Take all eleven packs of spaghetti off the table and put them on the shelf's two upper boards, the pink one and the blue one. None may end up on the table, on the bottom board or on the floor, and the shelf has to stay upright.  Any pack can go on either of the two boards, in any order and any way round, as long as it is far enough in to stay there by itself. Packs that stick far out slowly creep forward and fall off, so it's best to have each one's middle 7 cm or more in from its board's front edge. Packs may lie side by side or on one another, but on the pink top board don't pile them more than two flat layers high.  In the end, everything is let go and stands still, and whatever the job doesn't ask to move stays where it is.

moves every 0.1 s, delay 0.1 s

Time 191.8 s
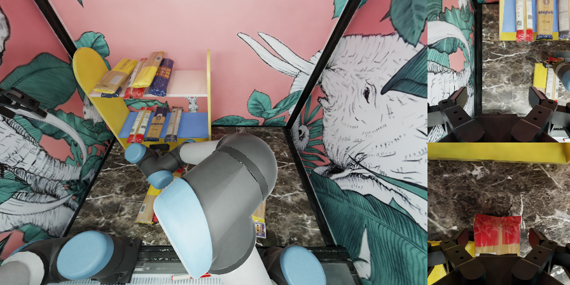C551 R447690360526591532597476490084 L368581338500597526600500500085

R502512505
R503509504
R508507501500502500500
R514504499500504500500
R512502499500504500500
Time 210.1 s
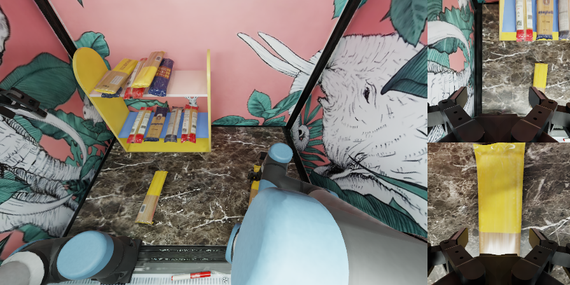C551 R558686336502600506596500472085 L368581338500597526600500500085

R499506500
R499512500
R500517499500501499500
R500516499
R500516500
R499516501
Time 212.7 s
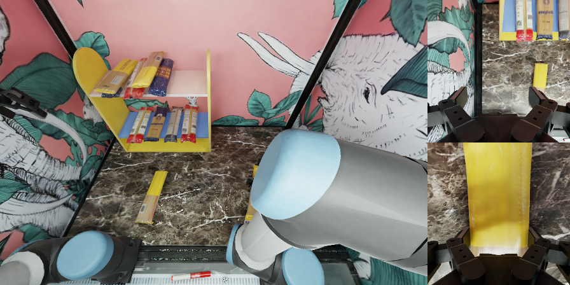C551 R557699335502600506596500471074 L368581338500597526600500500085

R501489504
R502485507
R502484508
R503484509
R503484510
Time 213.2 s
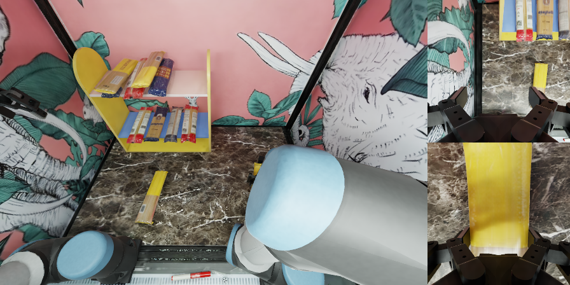C551 R558694336502600506596500471074 L368581338500597526600500500085

R503485510
R502490507
R501495504
R501498503
R501498503
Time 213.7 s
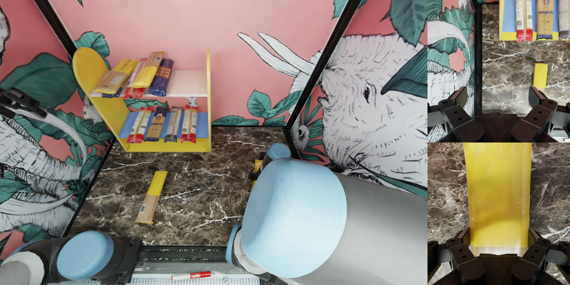C551 R559690338502600506596500471074 L368581338500597526600500500085

R501498503
R501498503
R501498503
R500499502
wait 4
R499497503
R494490511501499499490
R485479522501498499490
R474467532501497499490
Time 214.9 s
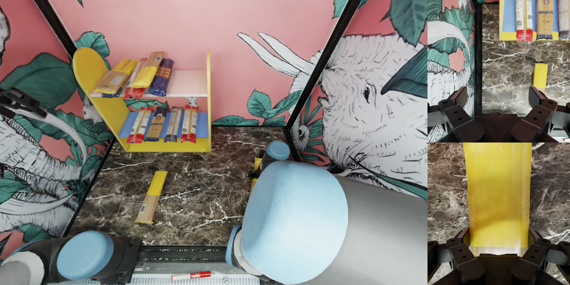C551 R557687342503600507596499472074 L368581338500597526600500500085

R462454537500496500490
R450442539501496499490
R436429536501495499490
R425419528502495499490
R415409516502495500490
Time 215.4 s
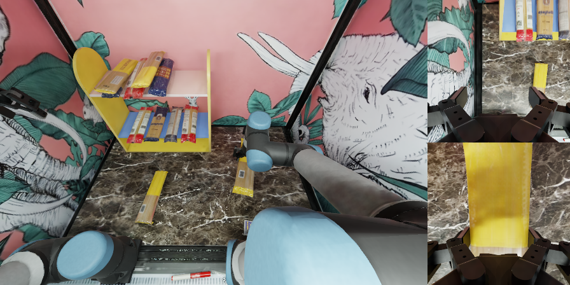C551 R536663358503600508598499478074 L368581338500597526600500500085

R410403501502495500490
R409399485502495500490
R414400469502495500490
R423404457503495500490
R434411449503495500490
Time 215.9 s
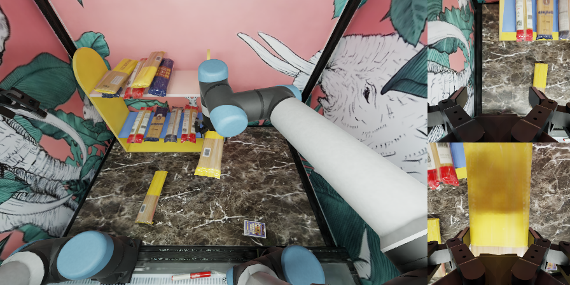C551 R493615351502599511599499487074 L368581338500597526600500500085

R448422447502496500490
R461436450501497501490
R474451459501498501490
R486470473
R495486488
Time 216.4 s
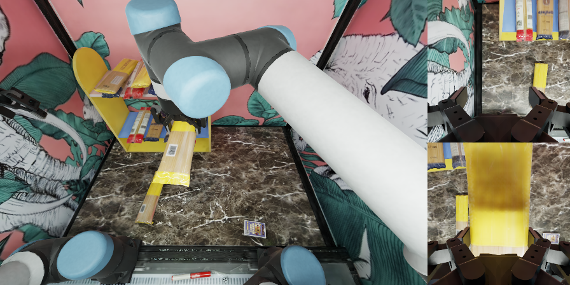C551 R476588331501599514600500491074 L368581338500597526600500500085

R499496497
hold
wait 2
R499499504
R496494515500499500490
R490489533
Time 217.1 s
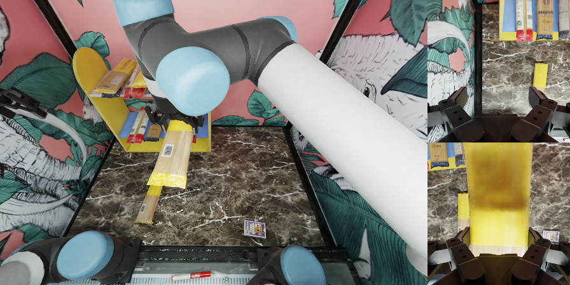C551 R475587332501599514600500492074 L368581338500597526600500500085

R486484551501498500490
R483483566
R483483578501498500490
R483487588500498500490
R486493595500497500490
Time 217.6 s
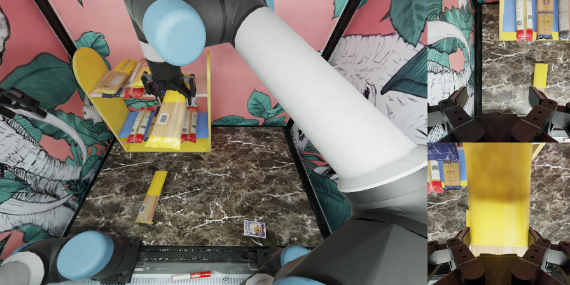C551 R467579362500599516600500495074 L368581338500597526600500500085

R490499597500497500490
R496507595501497500490
R500512590
R504516582501498500490
R507518572
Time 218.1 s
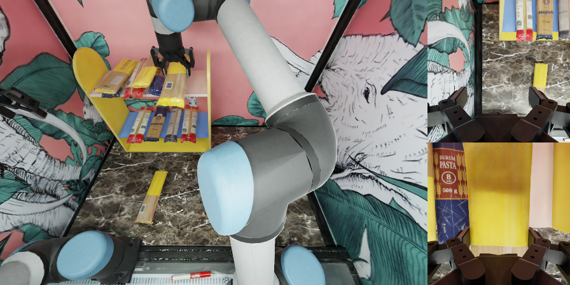C551 R465581400500599517600500499074 L368581338500597526600500500085

R508519559500498500490
R508516544
R506511527
R504506512
R502503503
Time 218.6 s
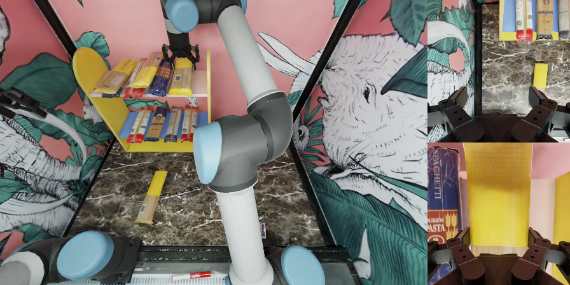C551 R467587421500599517600500501074 L368581338500597526600500500085

R501501501
hold
hold
R501501501
R501501501
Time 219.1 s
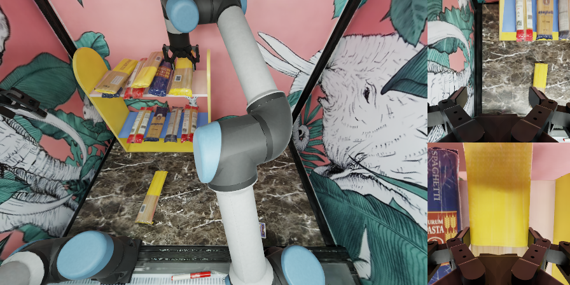C551 R467587421500599517600500500074 L368581338500597526600500500085

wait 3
R501507501500499499490
R501513501
R501517500
R500514499
R500510499
R500507499
